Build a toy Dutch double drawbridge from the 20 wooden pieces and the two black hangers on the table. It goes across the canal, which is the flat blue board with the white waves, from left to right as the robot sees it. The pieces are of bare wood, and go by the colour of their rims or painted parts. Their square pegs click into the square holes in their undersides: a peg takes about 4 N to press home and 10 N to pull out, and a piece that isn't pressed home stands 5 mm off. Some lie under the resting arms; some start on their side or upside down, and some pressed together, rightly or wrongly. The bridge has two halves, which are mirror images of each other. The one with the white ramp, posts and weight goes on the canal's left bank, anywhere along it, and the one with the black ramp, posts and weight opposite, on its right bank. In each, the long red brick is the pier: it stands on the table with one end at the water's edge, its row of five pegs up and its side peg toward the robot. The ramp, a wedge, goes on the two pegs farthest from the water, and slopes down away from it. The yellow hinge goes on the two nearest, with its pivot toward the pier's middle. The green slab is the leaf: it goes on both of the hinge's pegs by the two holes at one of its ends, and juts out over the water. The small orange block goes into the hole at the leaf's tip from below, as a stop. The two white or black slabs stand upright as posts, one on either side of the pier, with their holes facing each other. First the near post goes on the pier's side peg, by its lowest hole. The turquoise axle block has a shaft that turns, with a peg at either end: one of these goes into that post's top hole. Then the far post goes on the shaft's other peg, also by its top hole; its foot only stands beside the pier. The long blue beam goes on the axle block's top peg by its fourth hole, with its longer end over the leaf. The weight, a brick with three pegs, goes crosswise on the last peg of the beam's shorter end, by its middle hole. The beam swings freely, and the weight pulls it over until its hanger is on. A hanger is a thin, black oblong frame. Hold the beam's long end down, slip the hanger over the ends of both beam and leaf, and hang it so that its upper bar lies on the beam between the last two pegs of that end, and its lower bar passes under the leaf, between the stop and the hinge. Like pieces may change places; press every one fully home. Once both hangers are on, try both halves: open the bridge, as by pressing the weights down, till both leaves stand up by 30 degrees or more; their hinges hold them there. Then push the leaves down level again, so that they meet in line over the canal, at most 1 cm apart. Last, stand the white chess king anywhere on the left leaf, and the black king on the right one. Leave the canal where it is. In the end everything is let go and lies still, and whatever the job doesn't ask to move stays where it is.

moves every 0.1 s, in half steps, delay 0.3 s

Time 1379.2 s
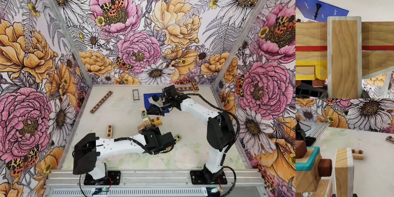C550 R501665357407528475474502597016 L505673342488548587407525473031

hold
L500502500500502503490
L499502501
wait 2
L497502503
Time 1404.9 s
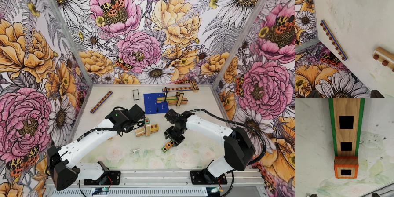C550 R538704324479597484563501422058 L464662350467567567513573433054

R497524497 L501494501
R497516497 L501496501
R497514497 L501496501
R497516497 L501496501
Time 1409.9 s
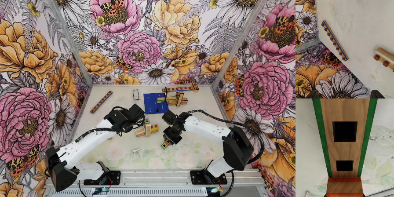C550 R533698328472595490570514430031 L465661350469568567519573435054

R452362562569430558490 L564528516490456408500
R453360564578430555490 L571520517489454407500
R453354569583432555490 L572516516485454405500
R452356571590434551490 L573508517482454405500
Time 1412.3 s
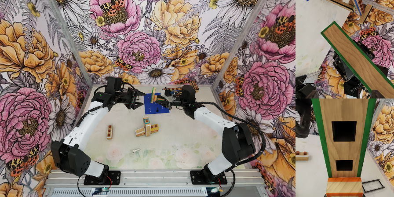C550 R515653374404513525518458589031 L500640365586543529522419554054

R508444497571490509490 L516488493496510487500
R506446494548494509490 L516492493497510492500
R507452496535496507490 L516492493499510490500
R507460499527498507490 L514494494500510492500
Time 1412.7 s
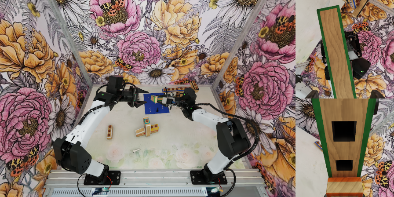C550 R516652375402502521513427567031 L502638366588538527516421559054

R507464499523498506490 L514494494500510492500
R508466500520498506490 L513496493499510493500
R507466501520500506490 L513496493499510493500
R507466501517500506490 L513496493499510493500
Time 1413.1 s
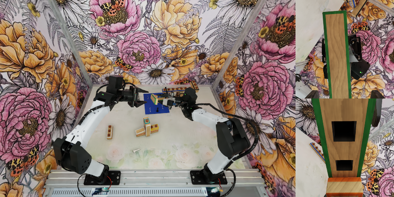C550 R516650375402499520513423562031 L503638366589537527515421559054

R507466501517500506490 L513496493499510493500
R507466501517500506490 L513496493499510493500
R507466501517500506490 L513496493499510493500
R507466501517500506490 L511498494500508494500
R507466501517500506490 L509498494500506497500
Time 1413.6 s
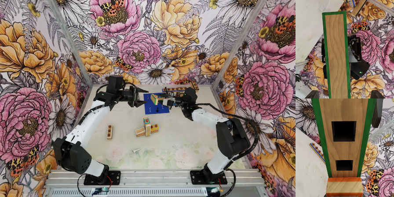C550 R515650374402499519513423562030 L503638366589537527515421559054

R508466500517500506490 L504498496
R507468501517500506490
R506472500516500504490
R504476499513498504490
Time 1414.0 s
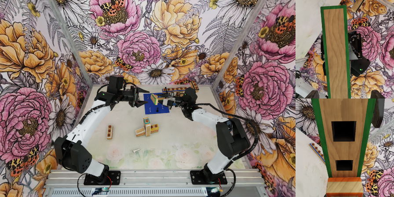C550 R516649375402499520513422561030 L504637365590535524516420559054

R503478500511498503490
R503480500508500503490
R504480501508500503490
R504482501508500503490
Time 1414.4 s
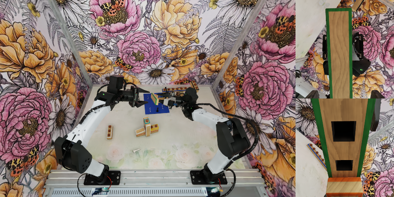C550 R516648374402497519513420559030 L504637365591535524516421559054

R504480501508500503490
R504480501508500503490
R503480503508500503490
R503482503508500503490
R503482503508500503490 L517512500499500499500
R503482503508500503490 L530520501497500497500
R503482503508500503490 L535524504496500496500
R503482503508500503490 L530530513494496497500
R503482503507500501490 L524528518496492499500
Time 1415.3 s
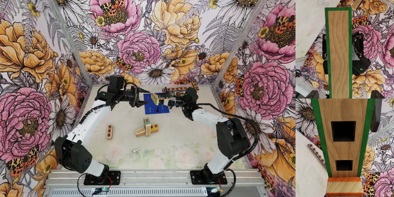C550 R516648374402497518513420559030 L507637364591534522516420558054

R501486501 L520524520497492500500
R500488500 L516522518499490501500
R500490500 L507522518499490501500
R500490500 L507522518499490501500
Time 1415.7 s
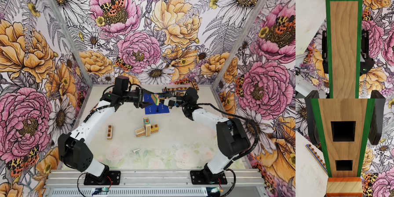C550 R516647374402496518514419557030 L512639364593533519516420558054

R500490500 L508522517497490503500
R500490500 L513526518497492503500
R500490500 L510524516497492503500
R500490500 L504520516497492503500
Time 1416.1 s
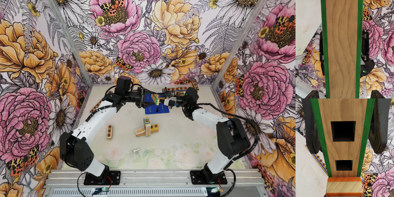C550 R516647374402496518514419557031 L514639365593532520515420558054

R500490500 L499514516499490501500
R500494500 L497512514499490501500
R500496500 L497512514499492501500
L497514511499492501500
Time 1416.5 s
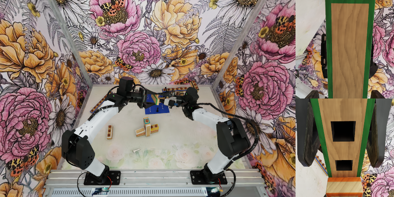C550 R516647374402496518514419556031 L516641365592533520516421559054

L497514511499492501500
L497514511499492501500
L497516511497492503500
L496516510497492503500
L496516510497492503500
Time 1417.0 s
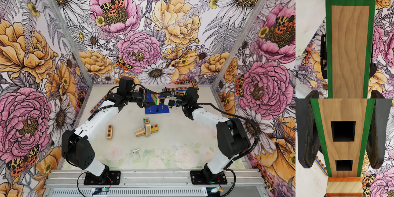C550 R516646374402496518514418556031 L516640365593532520515420558054

L496516510497492503500
L496516510497492503500
L496516510497492503500
L497514508499494501500
L497510506
L499504504
hold
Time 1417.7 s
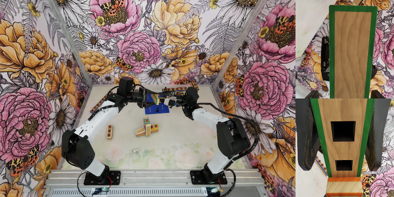C550 R516646374402496518514418556031 L515642366592533522515421560054

hold
hold
hold
hold
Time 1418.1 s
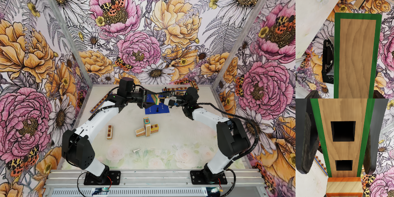C550 R516646374402496518514418556031 L515642367592533522514421560054

hold
hold
hold
L500492500503500500500
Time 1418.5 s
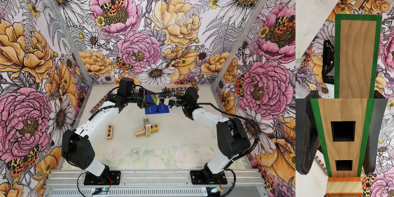C550 R516646375402496518514419556031 L515643367592533523514421559054

L501486501507502499500
L501486501507502499500
L501486501507502499500
L501486501507502499500
L500488500506502500500
L500488500506502500500
L501488499506502500500
L501488499
L501488499
L500488500
L500488500
L500488500
L500488500
L500488500
L500490500
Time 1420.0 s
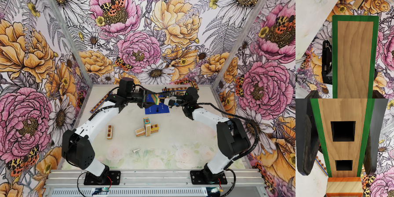C550 R516646374402496518514418556031 L515642367592533523514420558054

L500494500
hold
hold
hold
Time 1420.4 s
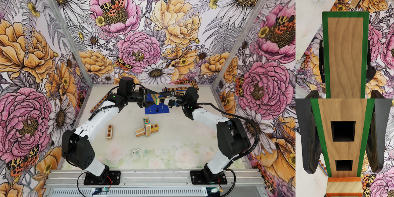C550 R516646374402496518514418556031 L515641367592532523514419556054

hold
L500504497
hold
hold
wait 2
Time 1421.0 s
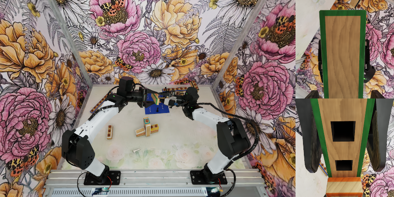C550 R516646374402496518514418556031 L515641367592532523514419557054

L500502500500500500460
L500502500500500500460
L500502500500500500464
L500502500499500499470
L500502500499500499470
L500502500499500499470
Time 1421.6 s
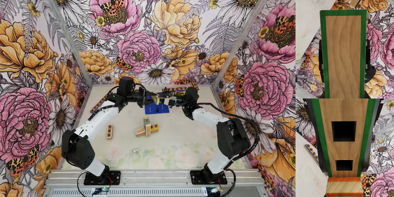C550 R516646374402496518514419556031 L515641367592532523514419556031

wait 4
R510504507499504499490 L489498508501494501490
R518508516496508499490 L477494517503490503490
R524512521496510499490 L472492523504486504490
R531516526493512499490 L465492527504482504490
R537518531493514499490 L457490531506478506490
R544520535492518497490 L452488537506476506490
R547522538490518499490 L446488539507474507490
R552526541489520497490 L440486542507472507490
R554526543489522497490 L438486545507470507490
R556528545489522497490 L435484548508468509490
R535526530490516499490 L452486531507476507490
R504526504490506499490 L483482503507490504490
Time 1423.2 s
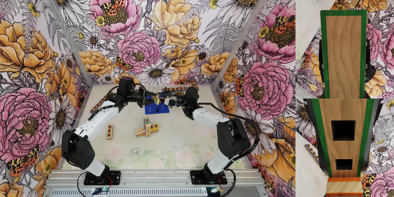C550 R520646377402497521515419557031 L513641370590533528512418556031

R489520486493496499490 L501482479504504499490
R483516477496492499490 L510482468503512497490
R479514470497488500490 L514484460501516496490
R480514469497488500490 L514486460501518496490
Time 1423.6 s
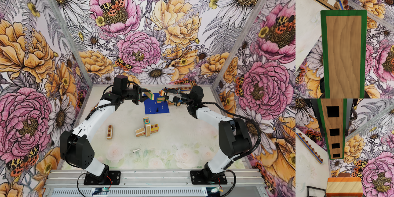C550 R526646381404497529520419555031 L507641375586535537509418557031

R480514472497488500490 L514488460500516497490
R480514474497488500490 L514490463500516497490
R479512473497490500490 L516492465500516497490
R477512474497490500490 L516492468500514497490
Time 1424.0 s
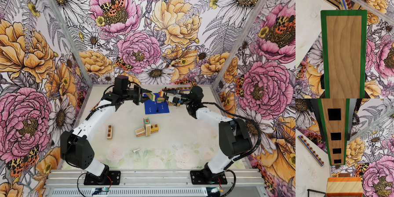C550 R524646379403496525518418555031 L509641373589533532510419557031

R477510474497490500490 L514494469501514499490
R482512479497490500490 L513494473501512499490
R486512483497492500490 L509496477501510499490
R489512486497494500490 L504496482501508499490
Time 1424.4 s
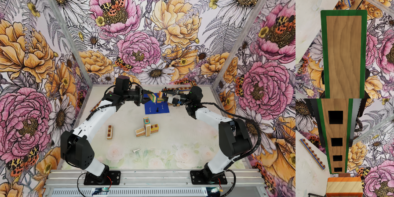C550 R522645377403496522516418555031 L511640370590533527512419557031

R489514489496496499490 L503496483501506499490
R489514489496496499490 L501496484503506500490
R489514489496496499490 L501496484503506500490
R489514489496496499490 L503494486503506500490
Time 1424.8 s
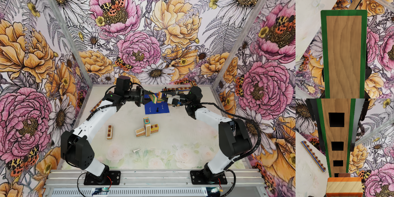C550 R521645376402495521515417554031 L512640369591532526512419557031

R490514490496496499490 L503494486503506500490
R490514490496496499490 L503494486503506500490
R493514490 L501494484503506500490
R494514491 L501494484503506500490
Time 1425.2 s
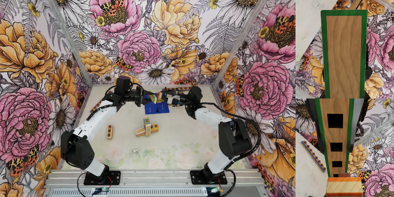C550 R521645376402495520515417554031 L512641369591532525513419558031

R494514491 L501494487
R493514493 L500494489
R494516494 L500494489
R494516494 L500494489
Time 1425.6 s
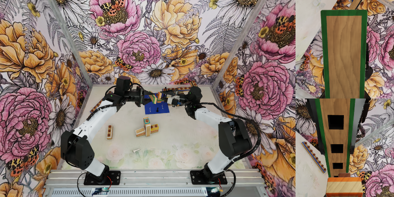C550 R521645376402495520515417554031 L512641368591532525513419557031

R497514494 L500494489
R497514494 L500494489
R499516496 L501494490
R497514494 L500492492
R497514497 L500492494
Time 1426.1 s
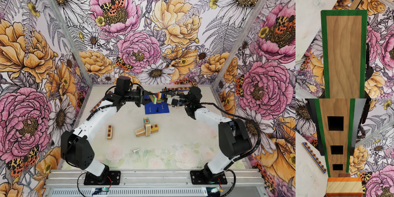C550 R521645375402495519515417554031 L512641368591532524514419557031

R497514497 L499492496
R497514497 L499492496
R497514497 L499490496
R497514497 L497492497
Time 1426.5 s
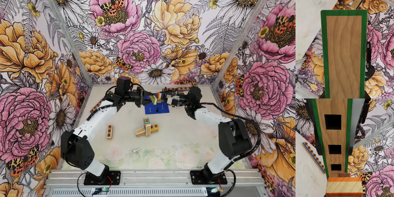C550 R521645375402495519515417554031 L512641368592533523514419557031

R497514497 L499492496
R497512497 L499490496
R499508499 L497492497
R500506500 L497492497
R500506500 L497492497
R500506500 L497492497
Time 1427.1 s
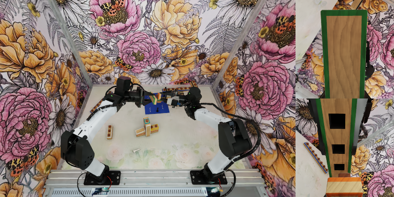C550 R520646375402496519514418555031 L512641367592533523514419557031

R497510486480500500490 L489498480514506497490
R494514475465500501490 L480504466530512496490
R493518453441500500490 L468518439551522494490
R493518442424502500490 L461522426569528490490
R496528436411506498490 L456528419585530489490
R497540435404508497490 L459528414593532486490
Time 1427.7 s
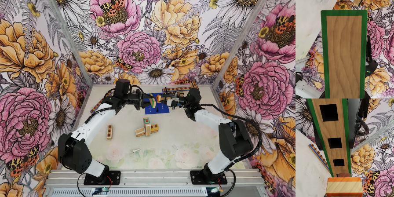C550 R519648371402499517513425565031 L510644361593531520517415550031

R499548445407510494490 L473524422589530488490
R500552452411510493490 L483520432583526488490
R493542467429510494490 L510508456565518492490
R485534479443508494490 L530504473548512492490
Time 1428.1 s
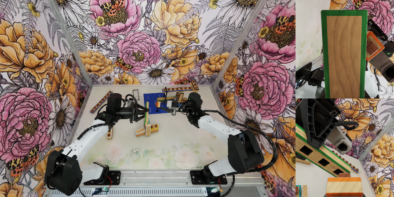C550 R518651358402506516512456589031 L503653345597521515518403516031

R487524493463508497490 L528494494531504494490
R494516503477506497490 L518496507521498496490
R501508507487506499490 L504498521513492499490
R501504507492504500490 L500502523508492500490
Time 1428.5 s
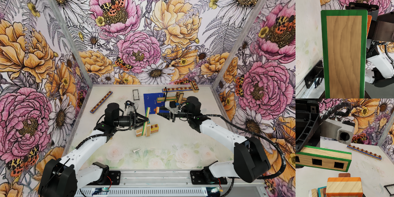C550 R516656352402514516513482597031 L505655336599514508514402490031

R501502507494504500490 L500504520506492500490
R500502506 L500506520506492500490
R500502506 L500506520504492501490
R500502506 L500506520503492500490
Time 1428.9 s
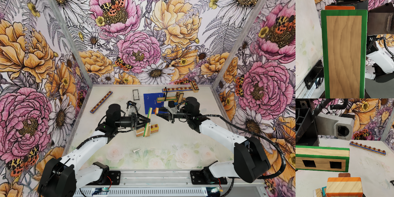C550 R516656353403515517515486598031 L506654336599512508513402487031

R500502506 L500508520503492500490
R501500504 L500508520503492500490
R500502503 L500508520501492501490
L500510520501492501490
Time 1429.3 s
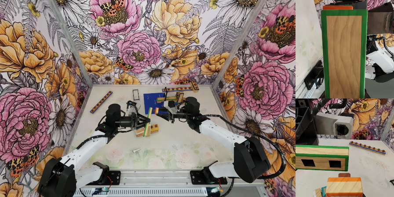C550 R516656353403515517515486598031 L506653336599512508513402486031

L500510520501492501490
L500510520501492501490
L500510520501492501490
L500510520501492501490
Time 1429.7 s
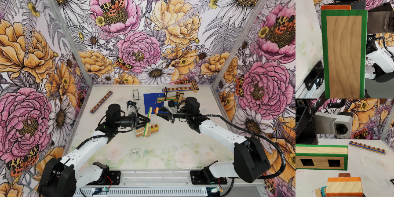C550 R517656353403515518516487598031 L506653336599512508513402485031

L500510517501492501490
L499508513
L500504508
L500502506
L500500506
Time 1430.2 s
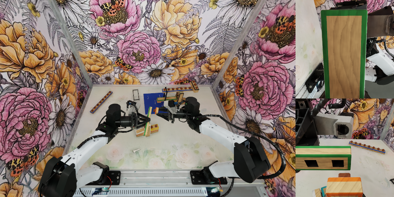C550 R517656353403515518516487598031 L506654338599512510514402485031

L500502503
hold
hold
hold
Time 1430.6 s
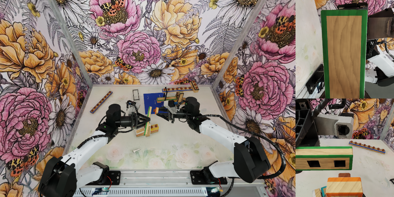C550 R517657353403515518516487598031 L506654338599512511514402485031

L507502504
L511502506
L511502506
L511500506
L513496504
L511496503
L508494503
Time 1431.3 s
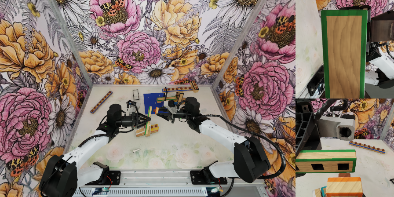C550 R517657353403515518516487598031 L507656339598513512515402485031

L504492501
L504490501
L504492501
L504492501
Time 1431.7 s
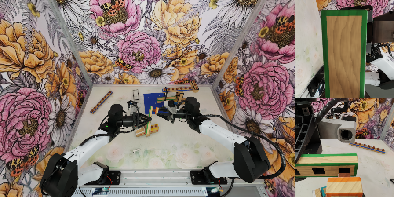C550 R517657353403515518516487598031 L508656340598513513515402485031

L503492500
L503492500
L503492500
L503492500
L503492500
L503492500
L503492500
L503492500
L501492501
L501492501
L501492501
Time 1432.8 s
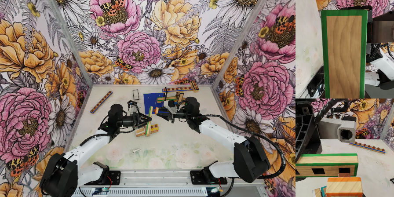C550 R517657353403515518516487598031 L508656340598513512515402485031

L501494501
L501494501
L500494503
L500494503
L500494503
L500494503
L500494503
L501494501
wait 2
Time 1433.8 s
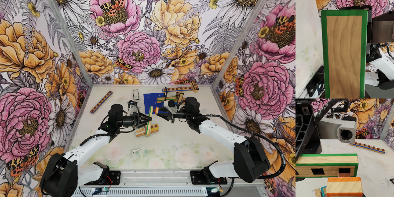C550 R517657353403515518516487598031 L508655340598513512514402485031

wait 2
L500502497
L500504497499502501490
L499504496
L499504496
L501504496
L506506494499500501490
L509506494
L510508496500498503490
L508508500
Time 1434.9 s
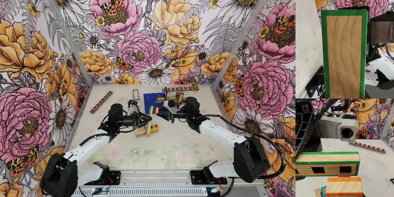C550 R517657353403515518516487598031 L508655340599512512514402485031

L507508499
L506506497
L504506496
L504506496
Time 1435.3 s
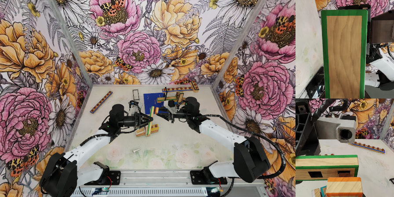C550 R517657354403515519517487598031 L510655339598513513515402485031

L503504494
L503506494
L503506494
L503506494
L503506494
L503506494
L503506494
L503506494
L503504494
L503506494
L501506496
L501504496
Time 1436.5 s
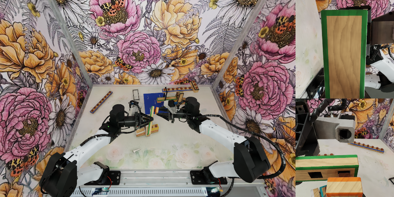C550 R517657354403515519517487598031 L510655340598513514515402485031

L501504496
L501504496
L501504496
L501504496
L501504496
L501504496
L499504501499498501490
L497504508499494501490
L497504511499492501490
L497504511497492503490
L497506511496492501490
L499506510496490501490
L500506511496490501490
L499506510496492501490
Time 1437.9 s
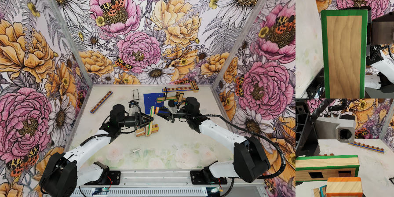C550 R517657354403515519517487598031 L510655340598513515516402485031

R497498497 L497506508496492501490
R497498497 L497506508496492501490
R497498497 L497506508497492503490
R497498497 L497506508497494503490
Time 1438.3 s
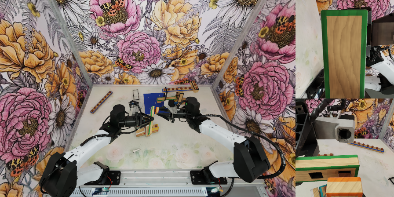C550 R517657354403515519517487598031 L510655340598514516516402485031

R496496496 L497506508497494503490
R496496496 L496504507499494501490
R496496496 L496504507499494501490
R496496496 L491504506499500501490
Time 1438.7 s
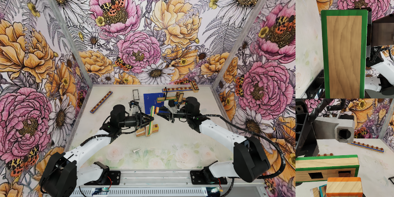C550 R517657354403516519517487598031 L511655340598514516516402485031

R496496496 L489504503500506500490
R496496496 L486504503500508500490
R497496497 L484504504501510499490
R499496499 L487502504501506499490
R499494499 L490500504
R500494500 L493498504
R500494500 L493498507
